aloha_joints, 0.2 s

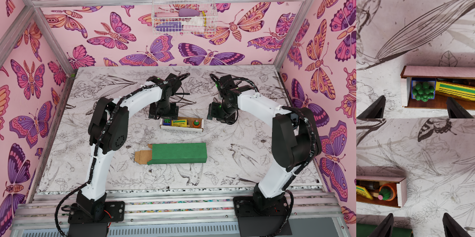R joints 18 98 69 -43 -6 29, 348 -170 87, 23 20 -95, -14 -96 -24, 60. L joints -35 129 107 -62 -4 -28, 381 51 53, 11 -1 -99, -12 -99 0, 77. Camera -156 9 877, 54 -2 -84, -4 -100 0
[-0.609, 2.251, 1.860, -1.090, -0.064, -0.484, 0.85, 0.320, 1.710, 1.196, -0.751, -0.112, 0.503, 0.66]

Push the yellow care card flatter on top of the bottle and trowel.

[-0.599, 2.263, 1.871, -1.118, -0.039, -0.467, 0.86, 0.320, 1.710, 1.196, -0.751, -0.112, 0.503, 0.65]
